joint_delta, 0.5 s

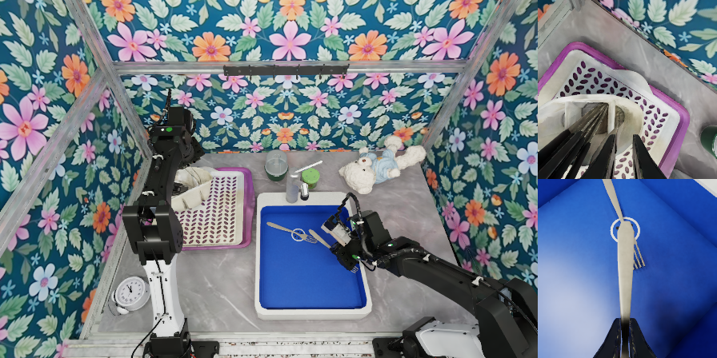R joints 27 74 37 -17 -13 -16, 267 -130 74, 39 45 -81, 73 -68 -2, 9. L joints 1 127 130 -63 -7 -32, 541 331 193, 49 12 -86, 51 -84 17, 16. Camera -109 70 892, 63 0 -78, -1 -100 -1

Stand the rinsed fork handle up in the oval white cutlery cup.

R518441408752404420491 L480297238620531518501
